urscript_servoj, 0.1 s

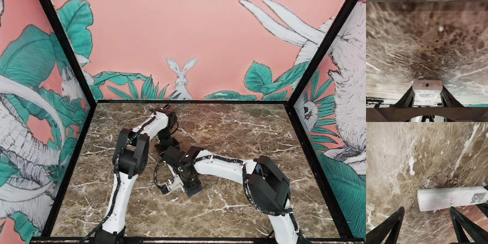R joints 58 121 93 -57 4 -63, 237 46 44, 10 5 -99, 85 51 11, 86. L joints -24 139 114 -80 15 -49, 364 120 17, -33 -17 -93, 51 -86 -3, 48. Camera -109 61 881, 63 0 -78, 1 -100 0
servoj([1.0133, 2.1045, 1.6216, -0.9895, 0.0684, -1.1083]) # right
rq_move(14) # right
servoj([-0.4250, 2.4264, 1.9938, -1.3996, 0.2685, -0.8607]) # left
rq_move(121) # left

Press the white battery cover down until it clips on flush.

servoj([0.9918, 2.1338, 1.6718, -1.0056, 0.0680, -1.1295]) # right
servoj([-0.4264, 2.4360, 1.9861, -1.3684, 0.2697, -0.8769]) # left
rq_move(171) # left
